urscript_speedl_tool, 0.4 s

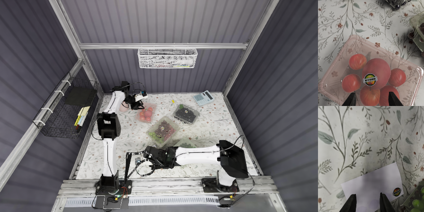R -56 804 251, -45 85 27, -9 -35 93, 29. L -128 747 617, 63 76 16, 27 -2 -96, 39. Camera 879, 0 77 64, 100 0 0

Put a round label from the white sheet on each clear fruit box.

speedl(in_tool([0.000, 0.000, 0.000, 0.00, 0.00, 0.00]), a=5) # right
rq_move(173) # right
speedl(in_tool([-0.001, -0.001, 0.002, 0.00, -0.01, 0.00]), a=5) # left
rq_move(146) # left
